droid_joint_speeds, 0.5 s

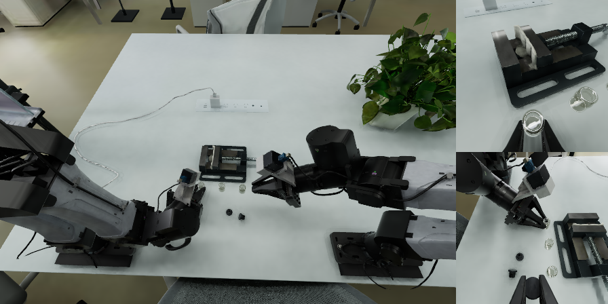R joints 54 63 23 4 -29 -19, 111 -53 122, 2 86 -51, 100 -2 -1, 15. L joints -87 98 12 35 -51 -42, 148 106 14, 80 -36 -48, -41 -91 -1, 20. Camera -83 5 563, 56 3 -83, 3 -100 -1

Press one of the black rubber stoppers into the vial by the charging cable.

[0.00, 0.00, 0.00, 0.00, 0.00, 0.00, 0.91, -0.01, -0.64, 0.08, -0.64, 0.11, 0.18, 0.92]
